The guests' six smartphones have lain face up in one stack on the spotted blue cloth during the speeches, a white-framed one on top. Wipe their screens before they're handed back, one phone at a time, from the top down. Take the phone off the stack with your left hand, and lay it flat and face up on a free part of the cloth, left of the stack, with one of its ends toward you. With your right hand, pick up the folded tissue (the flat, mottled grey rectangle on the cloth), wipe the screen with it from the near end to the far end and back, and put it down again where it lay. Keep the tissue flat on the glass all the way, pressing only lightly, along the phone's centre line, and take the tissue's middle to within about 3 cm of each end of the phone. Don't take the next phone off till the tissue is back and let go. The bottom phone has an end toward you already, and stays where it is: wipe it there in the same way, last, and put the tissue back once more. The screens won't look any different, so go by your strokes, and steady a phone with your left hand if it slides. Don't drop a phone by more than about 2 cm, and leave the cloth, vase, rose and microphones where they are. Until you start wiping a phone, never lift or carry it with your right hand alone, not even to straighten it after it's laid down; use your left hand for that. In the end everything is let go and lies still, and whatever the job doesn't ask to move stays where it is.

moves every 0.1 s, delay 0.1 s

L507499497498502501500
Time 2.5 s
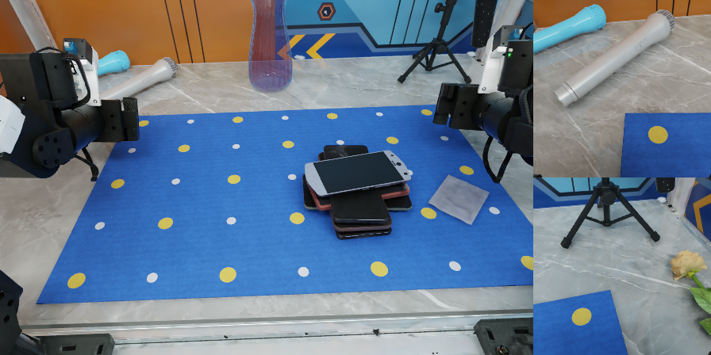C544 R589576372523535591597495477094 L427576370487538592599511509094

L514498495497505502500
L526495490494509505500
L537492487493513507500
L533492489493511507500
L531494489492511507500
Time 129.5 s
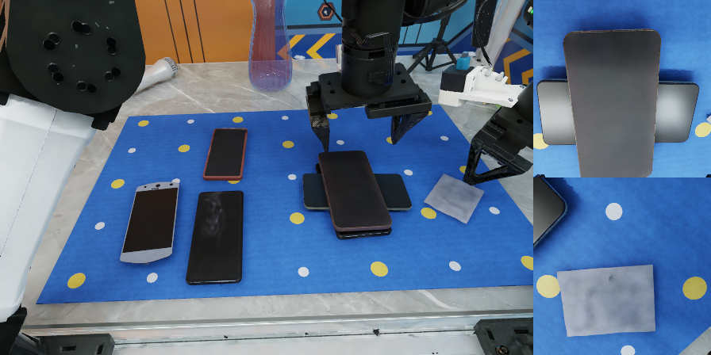C544 R577578331486598514573501569093 L531570333512599508599488502090

R512494498492508492500
R512494498492507493500
R511494499493507493500
R508494499495505495500
R505495500497504496500
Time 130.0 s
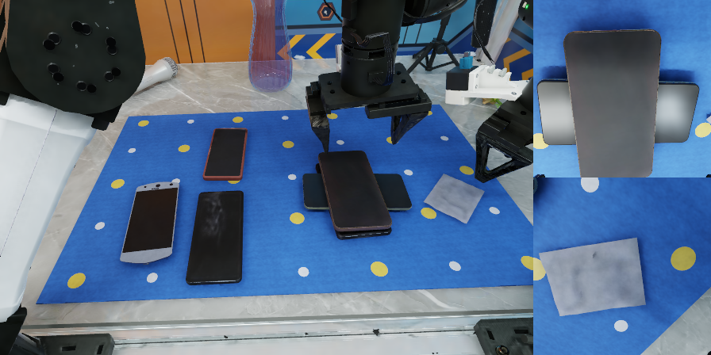C544 R580577330494600507577501563093 L531570333512599508599488502090

R503496500498503497500
R502496502498502498500
R501496503
R501496503
R501497502
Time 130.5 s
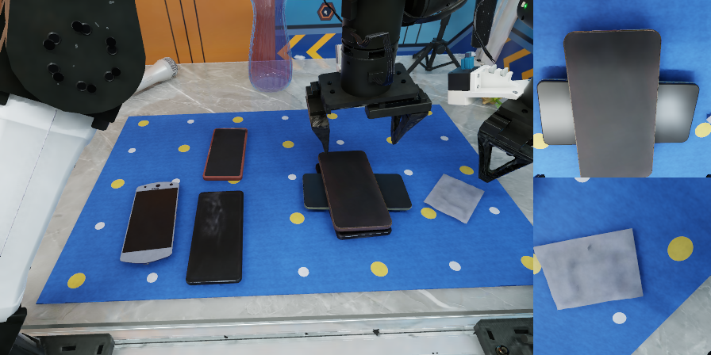C544 R581576330496600505579500562093 L531570333512599508599488502090

hold
hold
hold
hold
hold
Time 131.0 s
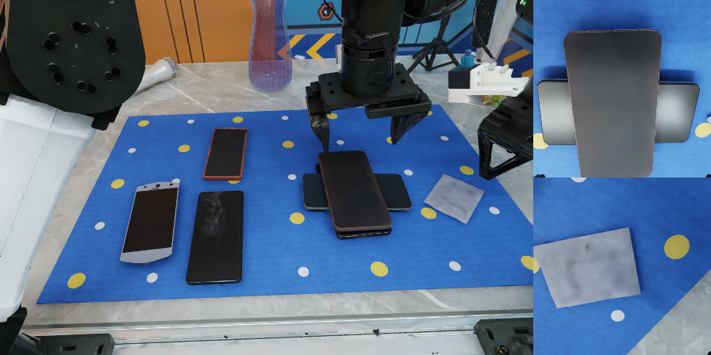C544 R581576330496600504579500561093 L531570333511599507599489502090

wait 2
L501508500499500501500
L501516500497500503500
L501528499496500506500
L501537499494500508500
L502538498494500509500
L503530499495499506500
L503521499497499504500
L503515499497499503500
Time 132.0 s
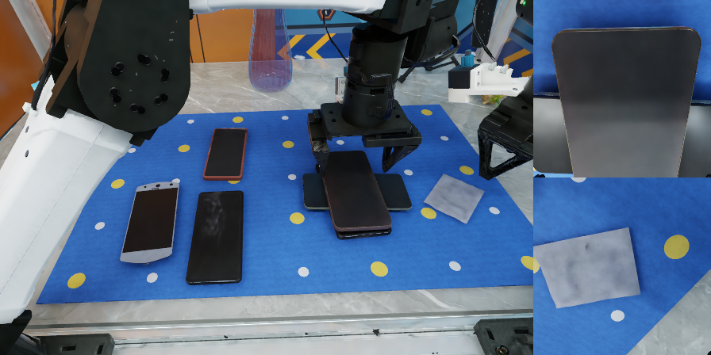C544 R581576330496600504579500561093 L531583333502600501600498503090

L503514500497499503500
L503512499498500502500
L501512498
L500512498
L500514498
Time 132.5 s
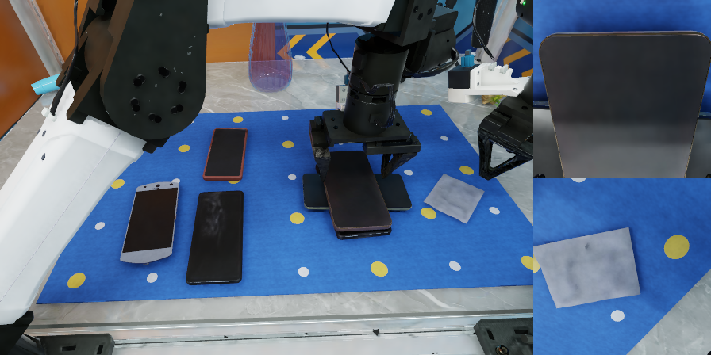C544 R581576330496600504579500561093 L531586333500600500600500503090

L501516499
L503512500
L504509500
L504507500
L503507499
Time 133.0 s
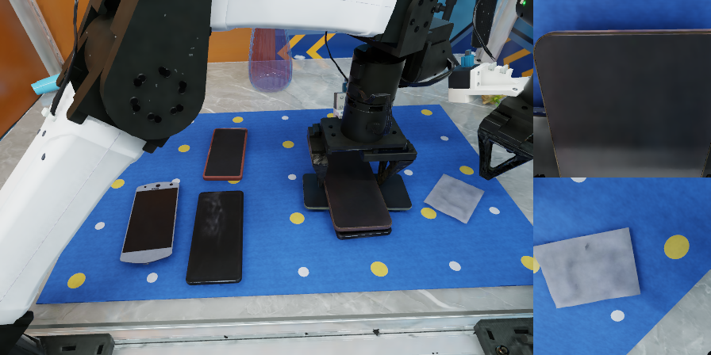C544 R581576330496600504579500561093 L531588333499600500600501503090

L502507499
L502507499
L501507499
L501506499
L501505498
L501503498
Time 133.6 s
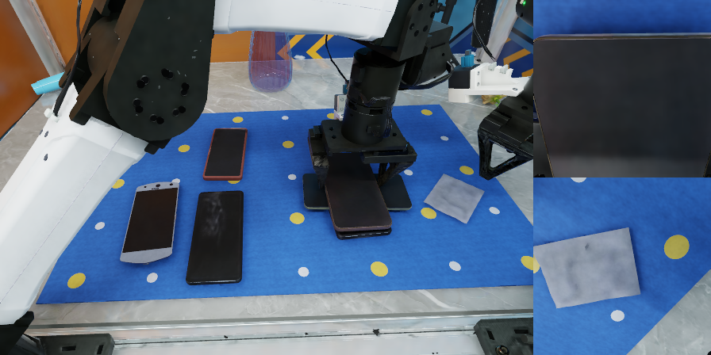C544 R581576330496600504579500561093 L531590333499600500600501503090

hold
hold
hold
hold
hold
